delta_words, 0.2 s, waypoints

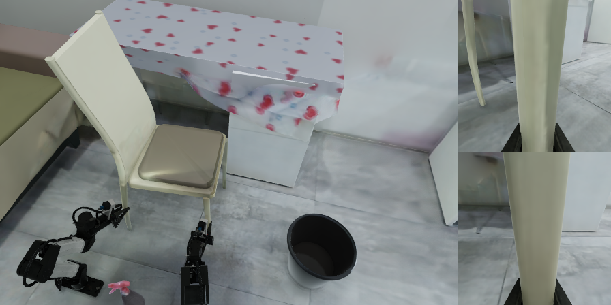R -32 1268 729, 28 -1 96, 96 -4 -28, 24. L -426 1253 792, 73 -1 68, 68 6 -73, 26. Camera 1453, 4 73 68, 100 -5 0

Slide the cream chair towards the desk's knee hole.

R right 11 down 1 away 26 ccw 1 tipleft 2 close 24 L right 16 down 18 near 27 tipnear 5 ccw 1 tipright 1 close 26
